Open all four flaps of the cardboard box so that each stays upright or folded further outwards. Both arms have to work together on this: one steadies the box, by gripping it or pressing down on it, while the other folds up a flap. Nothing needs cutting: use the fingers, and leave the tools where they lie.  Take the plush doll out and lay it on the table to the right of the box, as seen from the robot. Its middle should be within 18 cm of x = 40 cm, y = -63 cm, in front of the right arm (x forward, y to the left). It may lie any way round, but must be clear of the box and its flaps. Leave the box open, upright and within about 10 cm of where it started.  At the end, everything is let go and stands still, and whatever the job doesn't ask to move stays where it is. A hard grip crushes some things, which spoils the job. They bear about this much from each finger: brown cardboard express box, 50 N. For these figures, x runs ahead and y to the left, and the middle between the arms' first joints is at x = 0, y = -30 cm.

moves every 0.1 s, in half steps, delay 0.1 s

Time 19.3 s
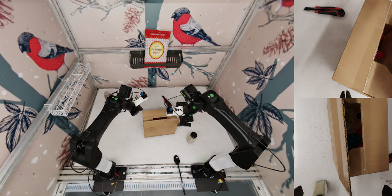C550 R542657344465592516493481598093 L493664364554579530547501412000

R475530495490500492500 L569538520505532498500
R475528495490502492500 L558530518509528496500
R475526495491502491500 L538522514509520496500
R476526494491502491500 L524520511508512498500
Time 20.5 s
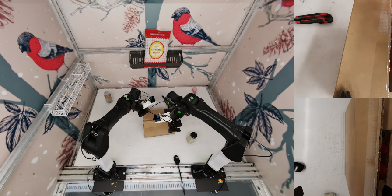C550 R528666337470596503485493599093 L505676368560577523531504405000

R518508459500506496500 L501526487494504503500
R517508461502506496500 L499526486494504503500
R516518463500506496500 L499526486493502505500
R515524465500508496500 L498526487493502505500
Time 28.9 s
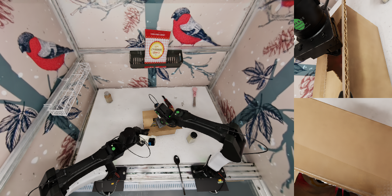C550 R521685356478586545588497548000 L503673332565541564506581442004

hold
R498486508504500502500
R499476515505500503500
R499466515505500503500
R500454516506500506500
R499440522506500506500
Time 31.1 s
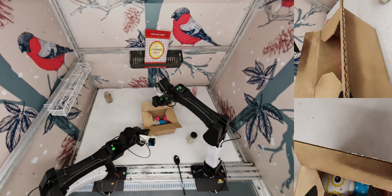C550 R516663376466587537591520537062 L503673332566540563506581442003

R469504431461516538514
R476502436467514535507
R471486450477512533514
R468484459484508530514
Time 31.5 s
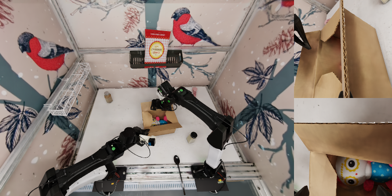C550 R515667367458587525590537523082 L503673332566540563506581442003

R469488465486506526507
R472492471488504523500
R475492475488502521500
R475490475491502520500
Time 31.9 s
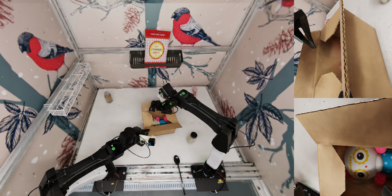C550 R513667362452585522588546516092 L503673332566541563506581442003

R476490473492502519500
R475490475492500519500
R477488483494498515500
R479488488495498513500
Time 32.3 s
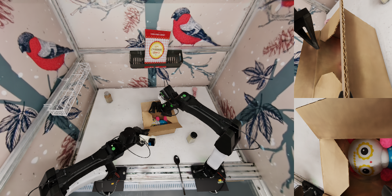C550 R513667359449583520586550512092 L503673332566541563506581442003

R481488492497496510500
R482490490497496510500
R484490491498496508500
R484492491498496508500
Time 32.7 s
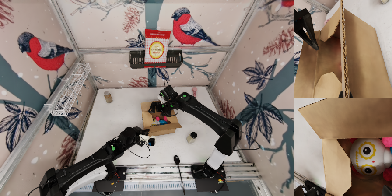C550 R512667359447582520585552511092 L503673332566541563506581442003

R487492491499496506500
R490494492
R496496495
hold
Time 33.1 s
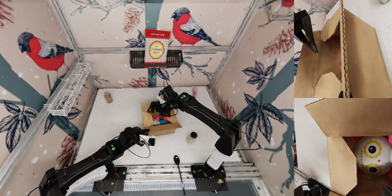C550 R510666358444581519583554512092 L503673332566541563506581442003

hold
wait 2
R484516505500498500500
R466532509500496500500
R454550509498494499500
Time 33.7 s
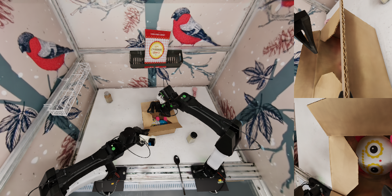C550 R509666358443580519582555513092 L503673332566541563506581442003

R450570509496492498500
R455580507496494495500
R460576503496494495500
R462554499
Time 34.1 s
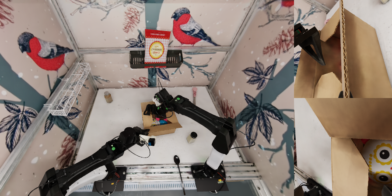C550 R503673357443580516582555516092 L503673332566541563506581442004

R463540496
R468530496
R474526497
R484518500499504493500
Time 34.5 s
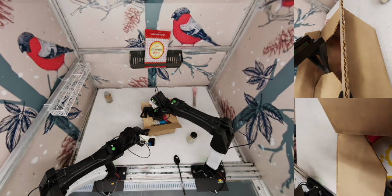C550 R498675355441580515581556518092 L503673332566541563506581442004

R489508499500502491500
R489494496500502491500
R489480494499502490500
R481474489500502488500
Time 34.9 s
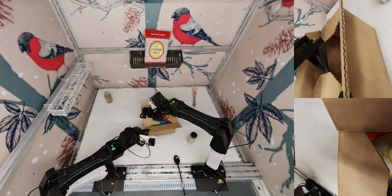C550 R497674354443581516582554518092 L503673332566541563506581442004

R476478485498500483500
R470494484497502476500
R469508485497504471500
R467526489499506468500
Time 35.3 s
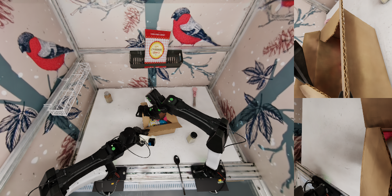C550 R491665351444581517582553521092 L503673332566541563506581442004

R464538491500506466500
R451538505504506472500
R439536515504508480500
R435532524504508484500
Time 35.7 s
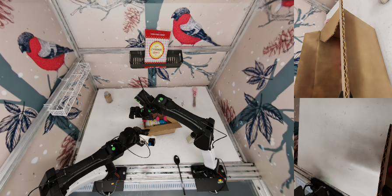C550 R481664349450585519586546522092 L503673332566541563506581442004

R459532521503508486500
R520506518512510482500
R581484510521514475500
R607468513525514471500
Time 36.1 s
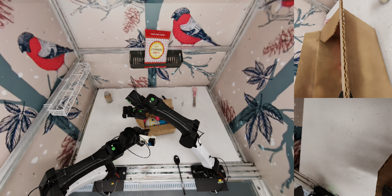C550 R474666351454586522588542522092 L503673332566541563506581442004

R612448516529512472500
R587456520526508478500
R591496525518506467500
R599524531511504456500
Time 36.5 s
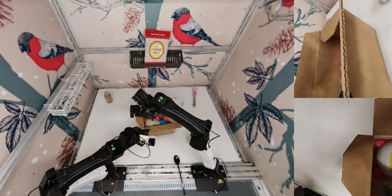C550 R487657351462586533592532522092 L503673332566541563506581442004

R589530528508504456500
R599524531508504456500
R606522531509504455500
R602518526508502456500
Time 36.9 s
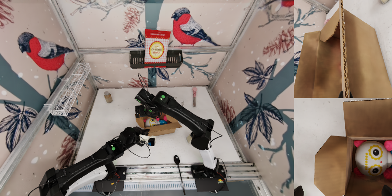C550 R497661354476590536596517523092 L503673332566541563506581442004

R608512527509504455500
R611512527510502453500
R602512522508502456500
R606514524509502455500
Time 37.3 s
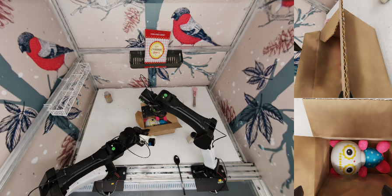C550 R510663357492592538597500522092 L503673332566541563506581442004

R601512523508502456500
R600512521508502456500
R577504517507502467500
R569502515506502469500
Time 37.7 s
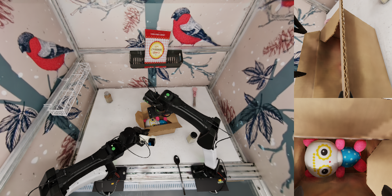C550 R521666359506592539596485522092 L503673332566541563506581442004

R565500515506502472500
R566504513505502471500
R564502512505502471500
R558500511505502475500
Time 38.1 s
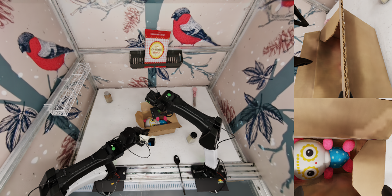C550 R527667360513591540595477522092 L503673332566541563506581442004

R554498509505502475500
R553498508504502477500
R550498509505502478500
R550500509504502477500
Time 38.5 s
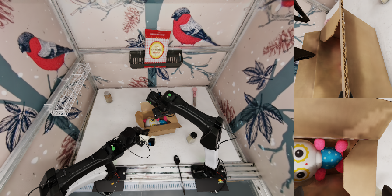C550 R530667361517590541594472522092 L503673332566541563506581442004

R544498508504502480500
R535494510505502482500
R533494507504502484500
R530494507503502486500
